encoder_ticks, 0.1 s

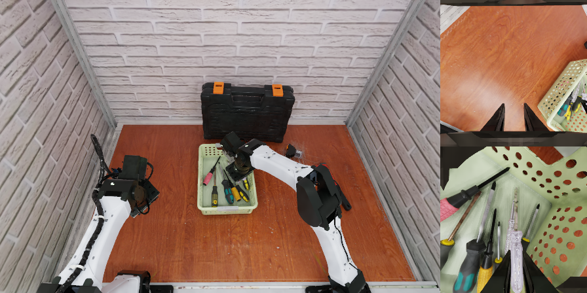R joints 34 131 110 -53 12 2, 423 -17 53, 34 2 -94, 53 -83 18, 17. L joints -3 64 56 -57 -4 -48, 257 303 150, 40 6 -92, 66 -71 24, 30. Camera -129 64 891, 64 0 -77, -1 -100 0
2431,3535,3304,1444,2183,2076,17,2009,2778,2680,1398,1999,1501,30

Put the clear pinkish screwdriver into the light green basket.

2439,3532,3295,1482,2179,2074,0,2039,2781,2661,1395,2017,1540,30
